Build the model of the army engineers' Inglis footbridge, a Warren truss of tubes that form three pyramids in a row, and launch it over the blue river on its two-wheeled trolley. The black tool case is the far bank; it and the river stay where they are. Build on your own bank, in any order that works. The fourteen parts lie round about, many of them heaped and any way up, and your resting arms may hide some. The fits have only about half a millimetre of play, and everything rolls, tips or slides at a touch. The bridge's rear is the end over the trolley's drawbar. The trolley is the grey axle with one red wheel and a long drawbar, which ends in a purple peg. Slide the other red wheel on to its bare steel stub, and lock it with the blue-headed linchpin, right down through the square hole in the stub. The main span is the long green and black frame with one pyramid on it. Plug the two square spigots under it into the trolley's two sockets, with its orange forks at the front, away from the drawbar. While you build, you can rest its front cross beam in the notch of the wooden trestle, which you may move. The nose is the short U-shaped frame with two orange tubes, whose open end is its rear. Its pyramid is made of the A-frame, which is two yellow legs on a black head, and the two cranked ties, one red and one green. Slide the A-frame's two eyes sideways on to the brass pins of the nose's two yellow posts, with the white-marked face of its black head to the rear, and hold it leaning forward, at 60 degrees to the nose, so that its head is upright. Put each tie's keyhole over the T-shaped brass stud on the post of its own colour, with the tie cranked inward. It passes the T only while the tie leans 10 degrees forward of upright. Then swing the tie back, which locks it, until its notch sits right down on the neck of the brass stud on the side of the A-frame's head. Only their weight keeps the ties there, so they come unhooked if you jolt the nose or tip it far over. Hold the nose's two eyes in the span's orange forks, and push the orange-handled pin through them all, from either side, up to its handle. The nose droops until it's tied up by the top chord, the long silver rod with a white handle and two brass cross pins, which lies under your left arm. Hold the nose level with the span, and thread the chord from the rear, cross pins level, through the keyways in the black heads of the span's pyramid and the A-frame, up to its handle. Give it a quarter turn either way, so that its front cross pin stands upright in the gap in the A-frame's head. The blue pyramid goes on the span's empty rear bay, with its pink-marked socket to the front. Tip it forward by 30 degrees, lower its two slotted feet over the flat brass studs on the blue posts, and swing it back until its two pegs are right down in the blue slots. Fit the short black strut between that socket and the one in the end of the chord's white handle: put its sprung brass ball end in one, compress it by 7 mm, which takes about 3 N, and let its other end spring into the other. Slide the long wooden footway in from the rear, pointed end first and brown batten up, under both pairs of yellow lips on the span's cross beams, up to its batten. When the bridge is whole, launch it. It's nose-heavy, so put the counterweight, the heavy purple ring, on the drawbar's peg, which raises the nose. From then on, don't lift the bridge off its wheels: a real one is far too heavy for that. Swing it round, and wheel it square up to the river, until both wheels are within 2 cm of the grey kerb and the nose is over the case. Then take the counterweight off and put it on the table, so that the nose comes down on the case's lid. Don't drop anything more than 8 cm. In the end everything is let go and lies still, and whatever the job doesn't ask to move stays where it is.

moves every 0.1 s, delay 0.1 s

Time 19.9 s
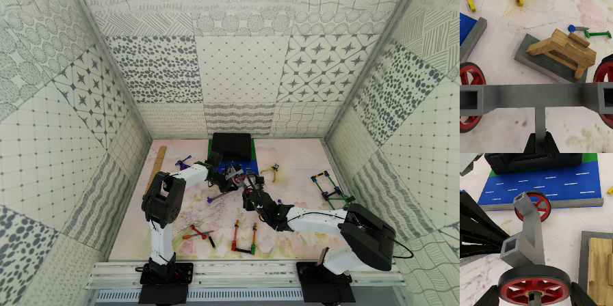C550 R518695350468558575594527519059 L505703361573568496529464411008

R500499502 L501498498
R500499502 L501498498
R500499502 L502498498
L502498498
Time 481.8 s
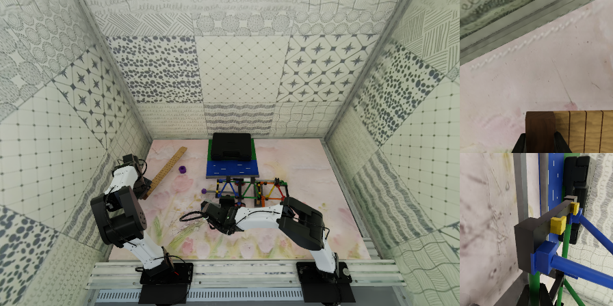C550 R494701350504551586502414551008 L391700350479597508546503589023

L499477501505529501490
L495479508506529501490
L494481514506530501490
L493482518506530501490
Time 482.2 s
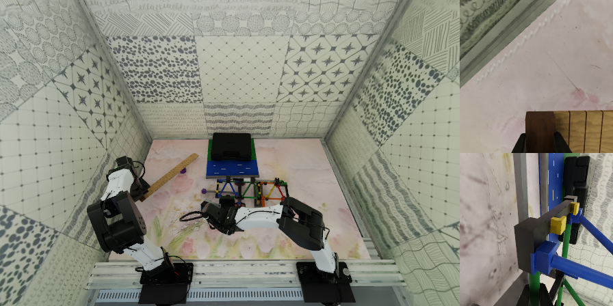C550 R494701350504551586502414551008 L390699348483598512568503574023

L492481522507530501490
L490481526508530501490
L490483527507530501490
L491484527507530500490
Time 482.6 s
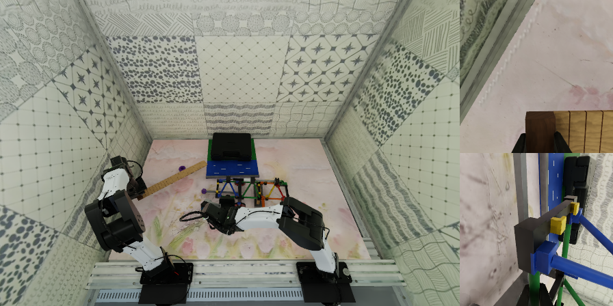C550 R494701350504551586502414551008 L387698351488598516585502552023

L492484526507530500490
L492483525507530500490
L493484524506530500490
L494485525505529499490
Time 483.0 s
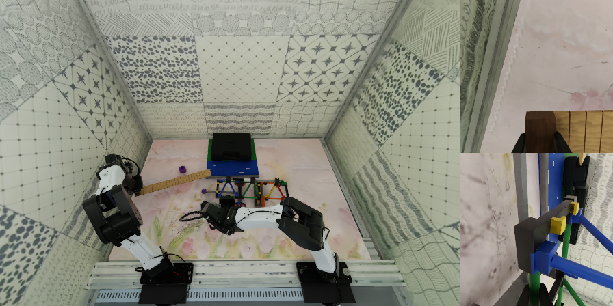C550 R494701350504551586502414551008 L383698357493598521596501527023

L495486524505527499490
L498486518505521498490
L502486515505516498490
L504486514505513498490
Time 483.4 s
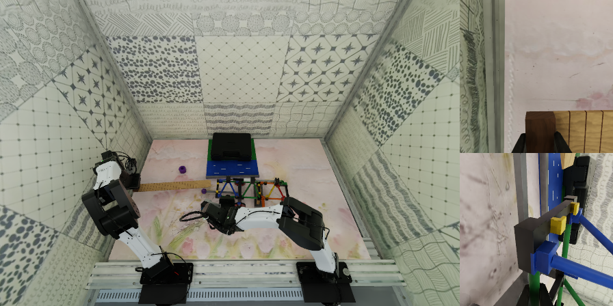C550 R494701350504551586502414551008 L381699361498598522600501505023

L505487516505511498490
L504488516505509498490
L507489514505507498490
L510489513505504498490
